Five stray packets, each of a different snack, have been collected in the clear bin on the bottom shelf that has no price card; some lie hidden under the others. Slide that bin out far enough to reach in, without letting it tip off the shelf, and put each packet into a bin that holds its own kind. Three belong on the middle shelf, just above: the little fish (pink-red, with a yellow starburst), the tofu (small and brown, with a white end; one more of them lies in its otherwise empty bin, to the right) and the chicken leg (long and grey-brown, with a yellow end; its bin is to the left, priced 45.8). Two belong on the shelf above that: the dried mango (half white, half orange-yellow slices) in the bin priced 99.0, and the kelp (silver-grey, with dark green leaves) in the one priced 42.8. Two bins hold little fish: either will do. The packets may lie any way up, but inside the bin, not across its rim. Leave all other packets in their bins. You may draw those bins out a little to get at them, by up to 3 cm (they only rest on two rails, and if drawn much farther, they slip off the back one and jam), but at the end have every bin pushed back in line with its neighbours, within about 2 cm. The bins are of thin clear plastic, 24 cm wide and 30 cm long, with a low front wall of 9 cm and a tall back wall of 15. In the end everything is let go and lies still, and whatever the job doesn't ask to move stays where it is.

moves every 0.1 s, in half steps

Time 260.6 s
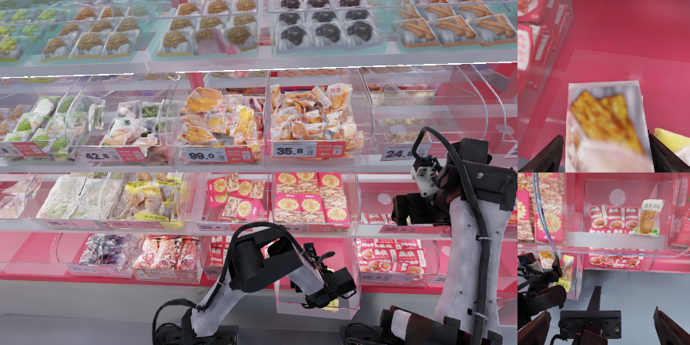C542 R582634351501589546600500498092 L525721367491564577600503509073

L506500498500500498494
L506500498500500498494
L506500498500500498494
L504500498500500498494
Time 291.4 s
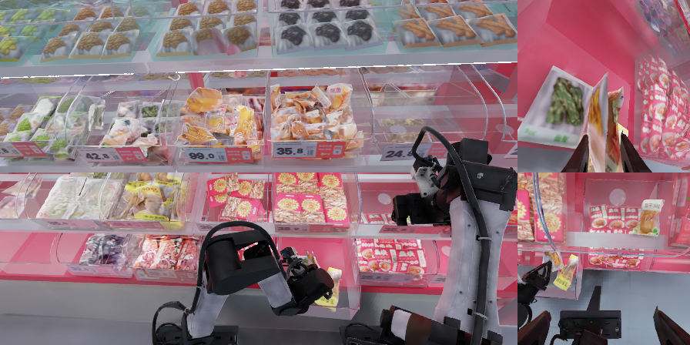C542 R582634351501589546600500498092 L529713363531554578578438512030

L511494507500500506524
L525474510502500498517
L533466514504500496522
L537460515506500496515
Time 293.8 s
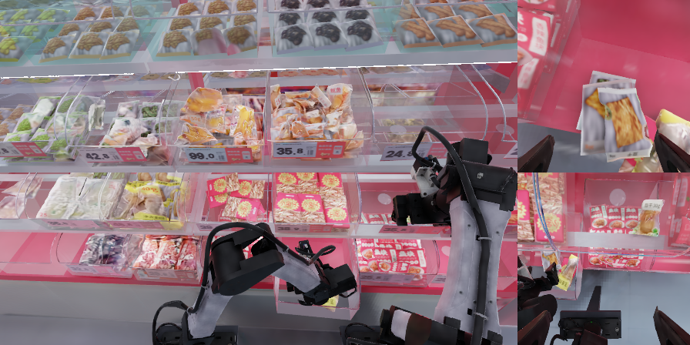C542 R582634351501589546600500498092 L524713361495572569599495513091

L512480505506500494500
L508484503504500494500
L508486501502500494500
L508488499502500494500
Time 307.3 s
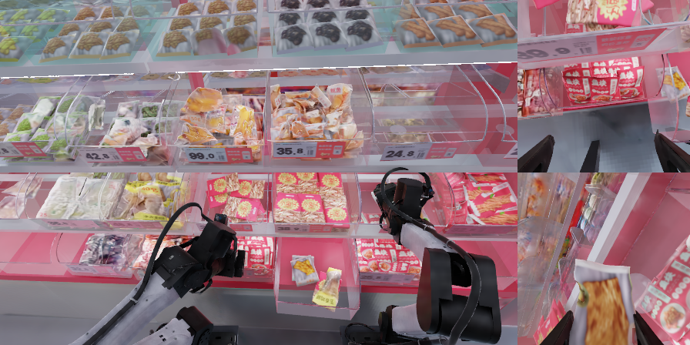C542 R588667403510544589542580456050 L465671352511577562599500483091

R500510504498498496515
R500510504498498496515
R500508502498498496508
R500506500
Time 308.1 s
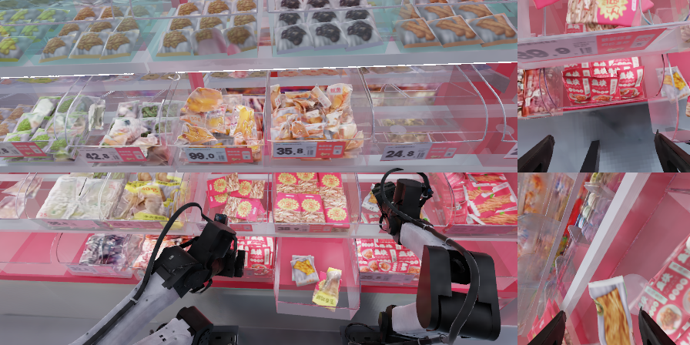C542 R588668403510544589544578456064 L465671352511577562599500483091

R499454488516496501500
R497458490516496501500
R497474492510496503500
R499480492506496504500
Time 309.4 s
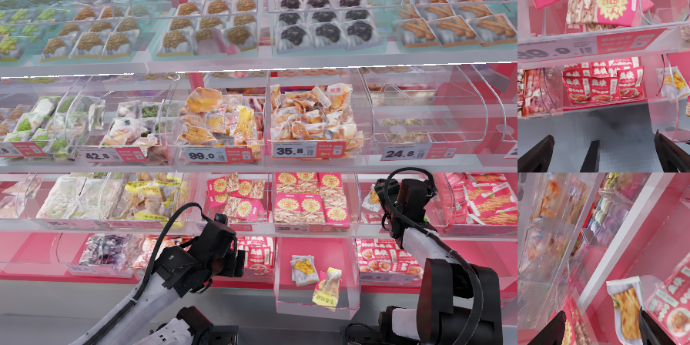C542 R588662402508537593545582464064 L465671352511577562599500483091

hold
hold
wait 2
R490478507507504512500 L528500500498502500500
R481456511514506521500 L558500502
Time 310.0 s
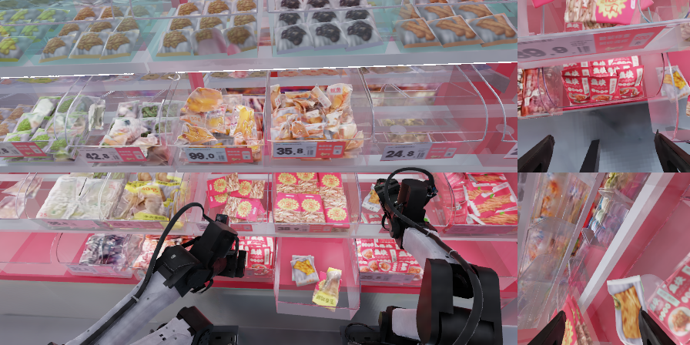C542 R587661402508536593543583464064 L467672351511579561598501481091

R476436500517512535495 L604502503500498500500
R475422486519514541495 L635496506508492495500
R489416455515514537494 L653502505512482493500
R501418432510514529495 L657508503515474491500
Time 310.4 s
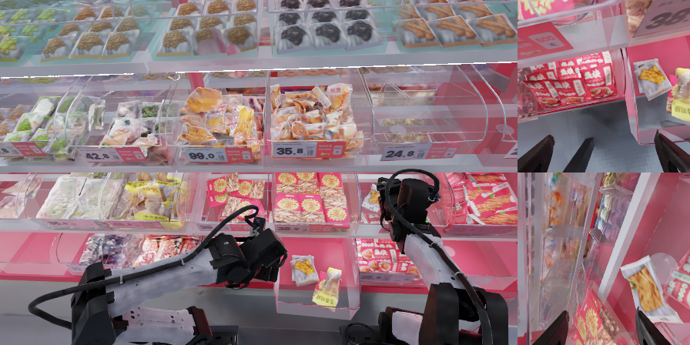C542 R584655395506535593525590465057 L490677351508581558597506478091

R504422410505502512500 L657522503517470489500
R503422400500492496500 L656532501519468487500
R499430398492476474500 L639554506519464487500
R491434402487462457500 L625574509519464487500
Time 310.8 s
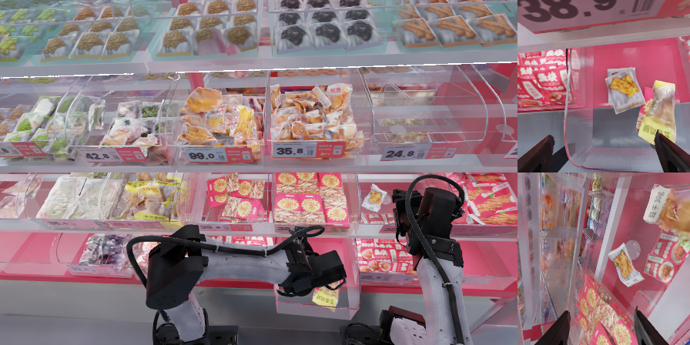C542 R586648375507544590523587456056 L515687351499577564599508491091

R492450422482448443500 L586598524515462491500
R492470440477438435500 L561614534513464491500
R493476452479432427500 L532600532510470493500
R497478456480428423500 L516582529508476495500
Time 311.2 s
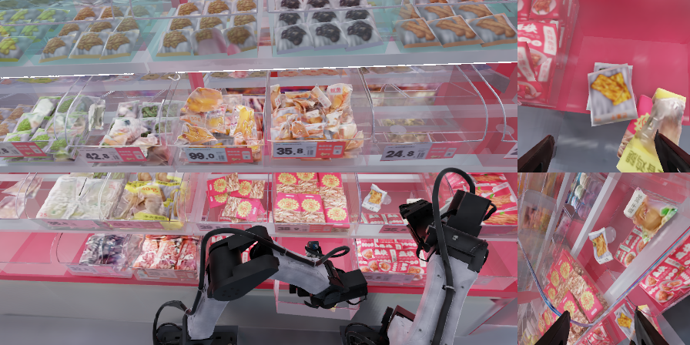C542 R586647361499560580553568450056 L524707354489575565599508508091

R499472454486426417500 L516536527507482489500
R499468452489426409500 L522506525509486485500
R503478458488426411500 L519494519507492487500
R509492459482430415500 L517500515507494491500
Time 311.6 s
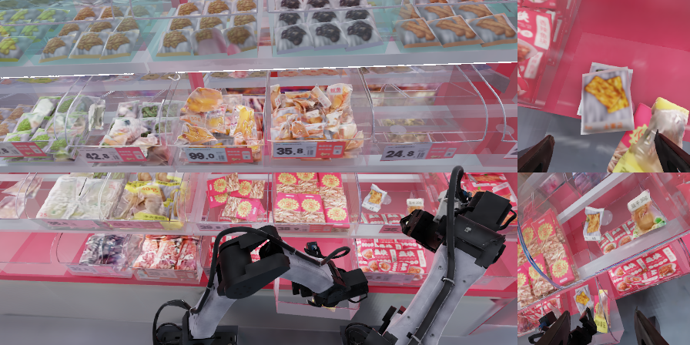C542 R585645351497569572586538467056 L526711357488574566599503514091

R514500469481440427500 L509504509504496498500
R518502475481450437500 L507502508
R521500482487464453500 L507498508
R519498487489474463500 L505498508
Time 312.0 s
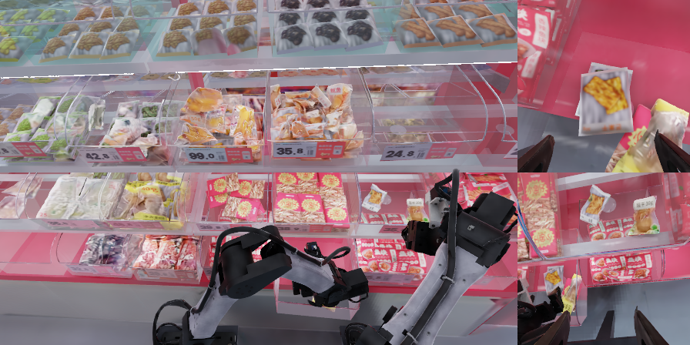C542 R586646347501575566599510487056 L527711357488574566599502515091

R515496491492482474500 L505498508
R512494495493488482500 L504498506
R512492499495492488500 L504498506
R510494501495496492500 L502498504
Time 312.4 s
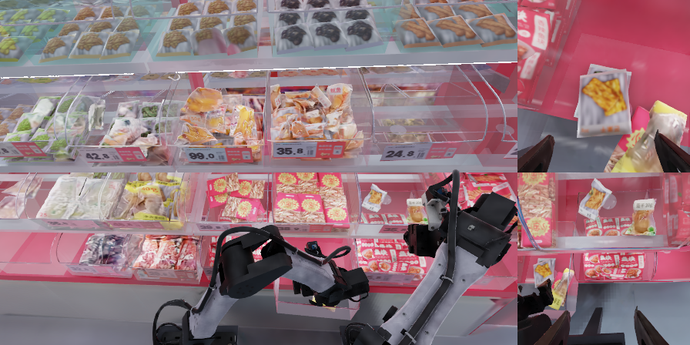C542 R586647345503577564600502493056 L527711357488574567599502516091

R508494501498498494500
R508494501
R506494502
R504498502
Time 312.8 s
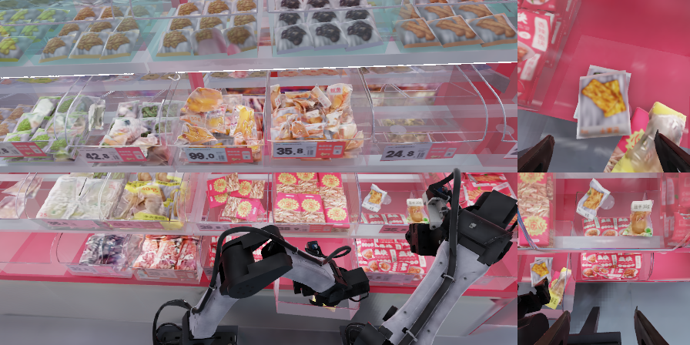C542 R587646346504577564600500493056 L527711358488573567599502516091

hold
hold
hold
L495520508
L491540519502500502500
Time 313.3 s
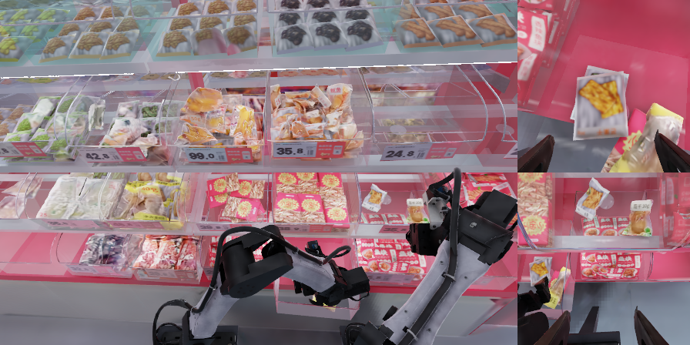C542 R587646346504577563600500493056 L529712359490573568599499517091

L486552523
L477556522501504510500
L475550514499506512500
L471546508497506514500
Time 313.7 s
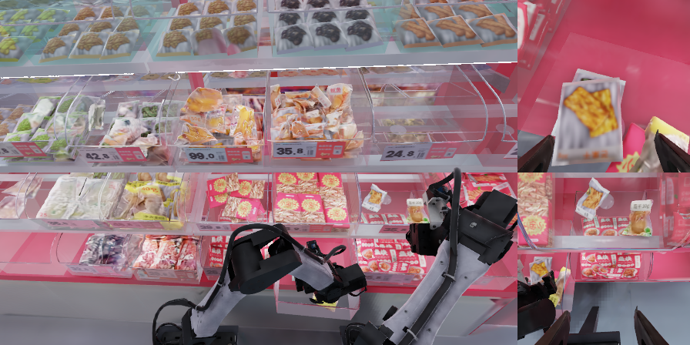C542 R587646346504577563600500493056 L530718364491572569598495518091

L468542504497506514500
L470540502497506514500
L470534500497504514500
L472530496497504512500
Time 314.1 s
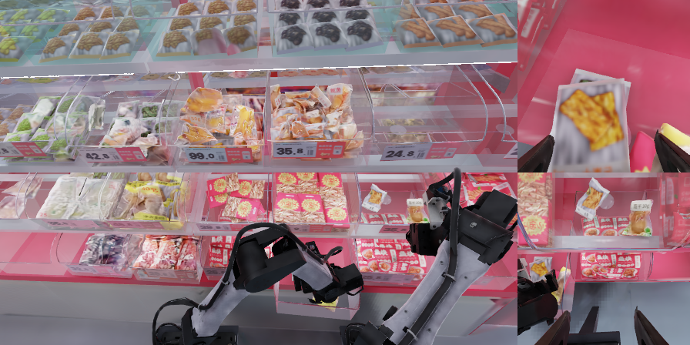C542 R587646346504577563600500493056 L529722366490572569598497518091

L474522496497504510500
L475518494497504510500
L475518492497504510500
L475520490497504510500
L475518490497504510500
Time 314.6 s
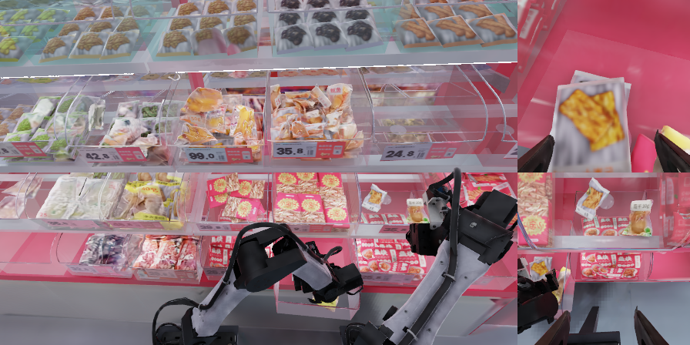C542 R587646346504577563600500493056 L529722366490571570598497517091

L475518490495504510500
L477518490495504510500
L483514491494502506500
L487512491494502504500
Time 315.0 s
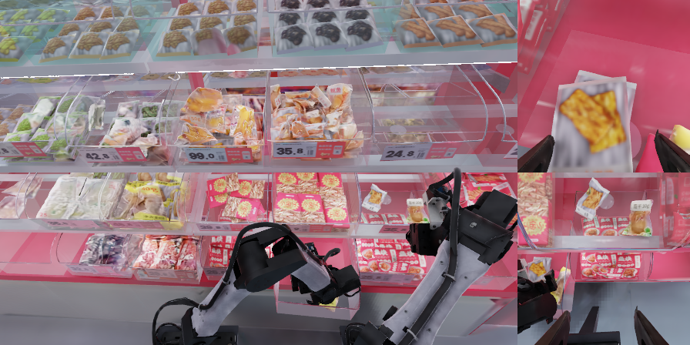C542 R587646346504577563600500493056 L527723366488571570599501516091

L491510493
L496508494
L498506494
L500506494
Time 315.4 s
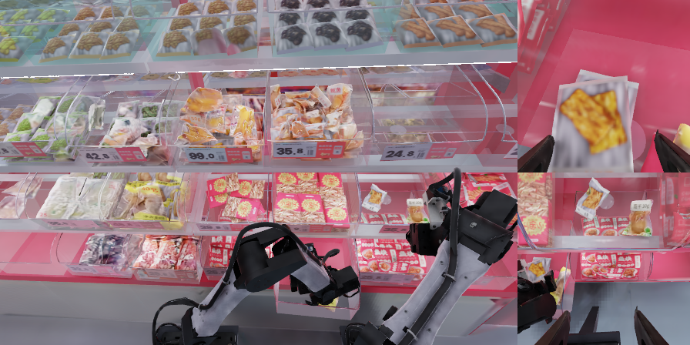C542 R587646346504577563600500493056 L526724366488571569599502515091

L500506496
L502504498
hold
hold
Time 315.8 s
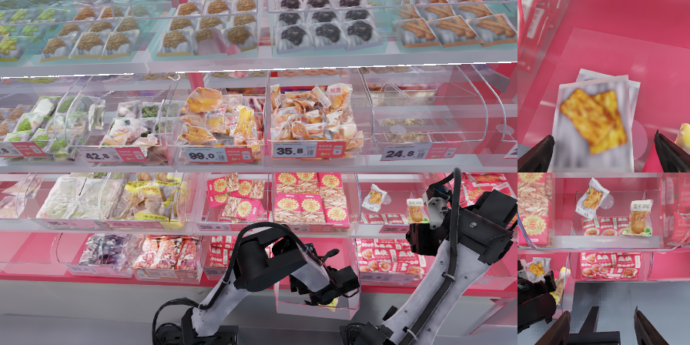C542 R587646346504577563600500493056 L526724366488571569599502515091

L506484500500498496500
L510466501502500494500
L502470500502500496500
L494474498502500496500
L494474500
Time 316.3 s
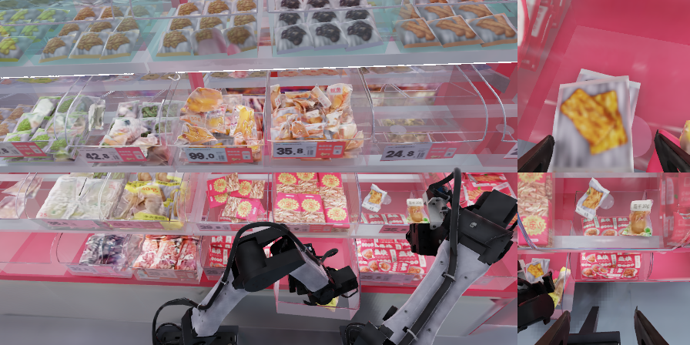C542 R587646346504577563600500493056 L524724365487573568599503515091

L496474502
L502476504504498496500
L504476506504498494500
L509474507504500494500
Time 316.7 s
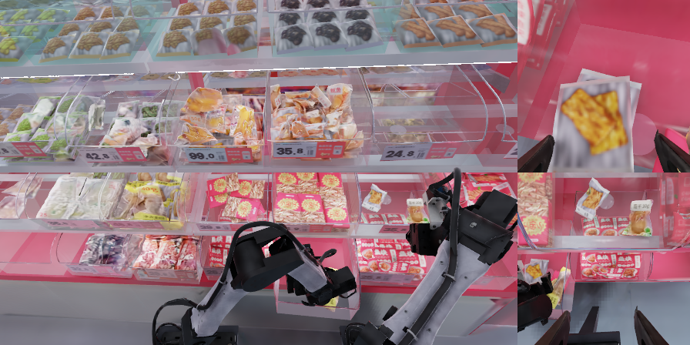C542 R587646346504577563600500493056 L523724364487573567599504515091

L509474507504500494500
L509474507506500494500
L509474507506498494500
L509474507506498496500
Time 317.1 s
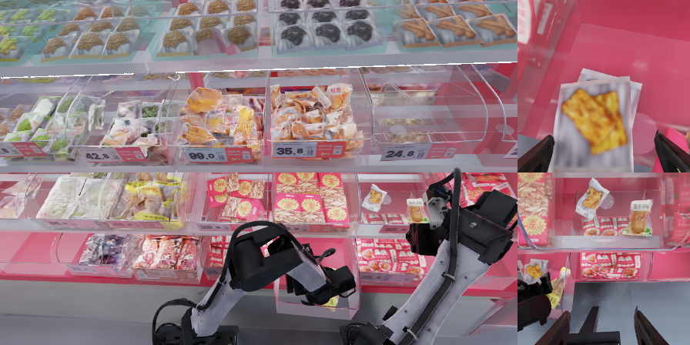C542 R587646346504577563600500493056 L523724364487574566599503515091

L511478507506500496500
L511480507506500496500
L509482507506500498500
L507486508
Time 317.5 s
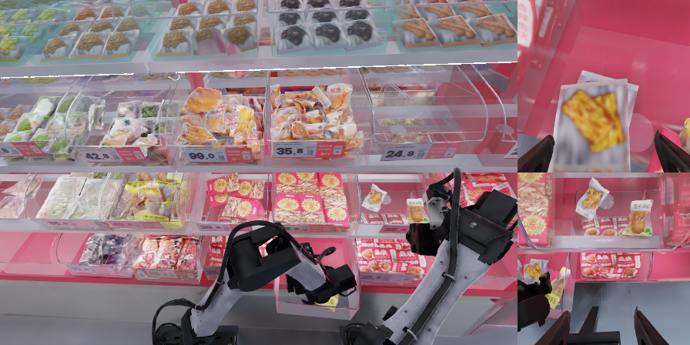C542 R587646346504577563600500493056 L523722364488574567599502515091

L507490508
L507492508
L506492506
L506494504
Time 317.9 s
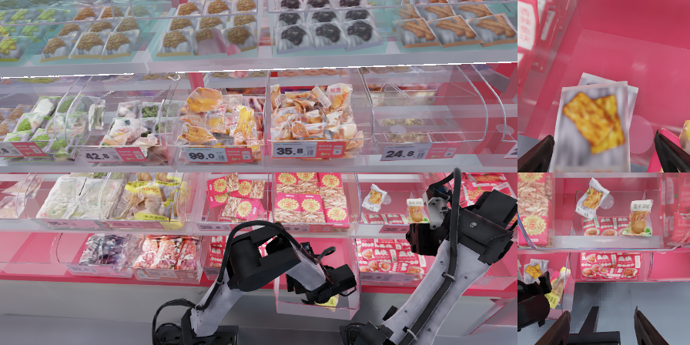C542 R587646346504577563600500493056 L523722364488573568599502516091

L506494504
L508496503
L508496501
L504498500
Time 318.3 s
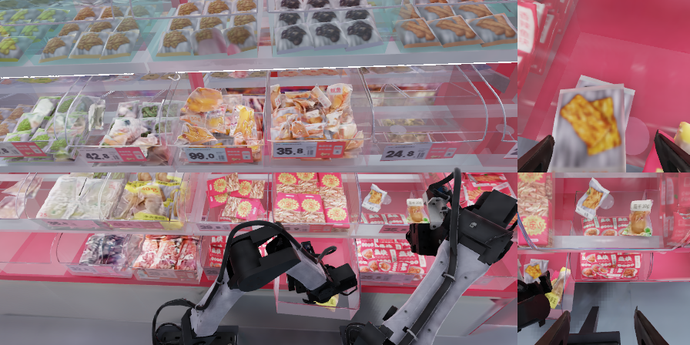C542 R587646346504577563600500493056 L524721365488572568599501516091

hold
hold
L494486494500498500500
L487470489502496500500
L485474489502494496500
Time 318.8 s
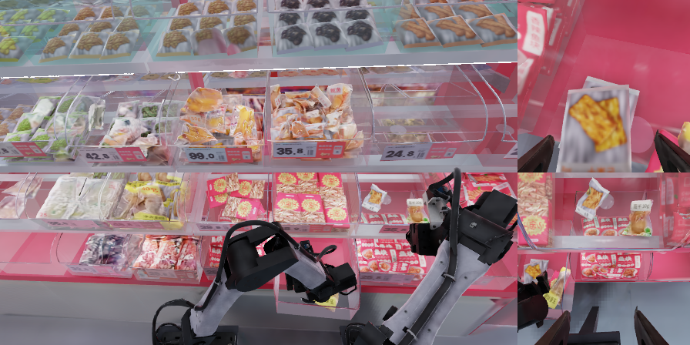C542 R587646346504577563600500493056 L522718365487572568599502517091

L485486493502494496500
L483514491498496500500
L479532491496496502500
L477536492494498504500
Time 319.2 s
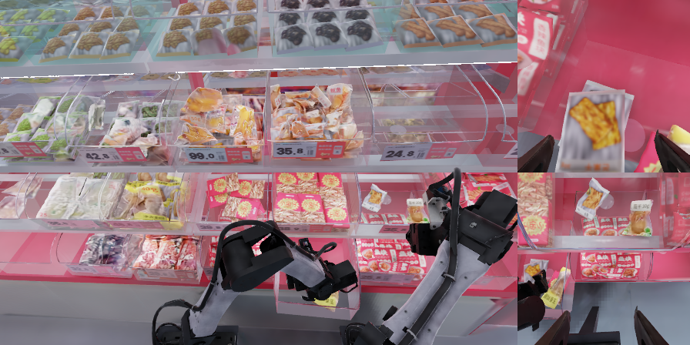C542 R587646346504577563600500493056 L523716365488572569598498519091

L475540492494498506500
L475540488493500509500
L473540488493500509500
L473540488493500509500
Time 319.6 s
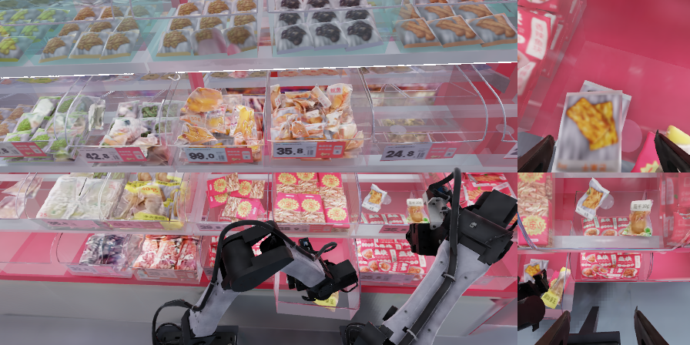C542 R587646346504577563600500493056 L524716365489572569598497520091

L473540486493500511500
L473540486493500511500
L473540486493500511500
L477536488493500509500
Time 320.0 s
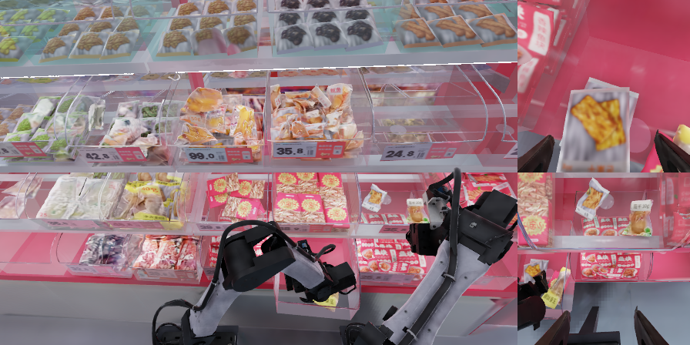C542 R587646346504577563600500493056 L521719364486572568598500520091

L485522493494500504500
L496510496
hold
hold
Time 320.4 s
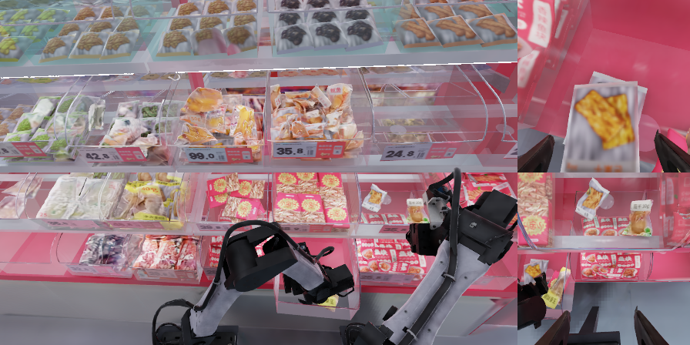C542 R587646346504577563600500493056 L520721363486573566598501519091

hold
L498508502
L496514502
L494518502
L494518502
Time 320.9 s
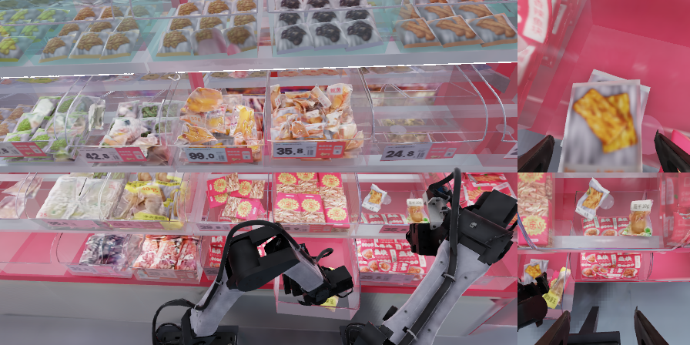C542 R587646346504577563600500493056 L520723364486573567598501520091

L496514502
L498510500
L498506500
hold
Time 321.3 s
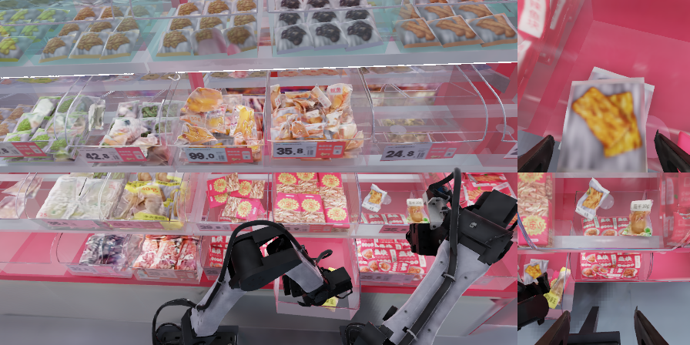C542 R587646346504577563600500493056 L520725364486573566598501520091

hold
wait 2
L498500500500500502495
L498500500502500502495
L500498502502500502494
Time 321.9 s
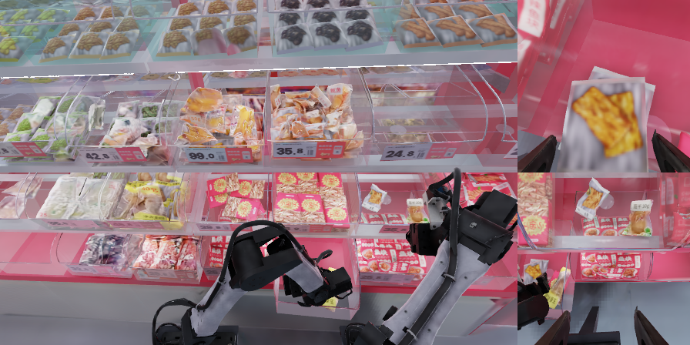C542 R587646346504577563600500493056 L520725364485573566598501520086

L500498502502500500494
L500496502502500500494
L500496502502500500494
L500496502502500500494
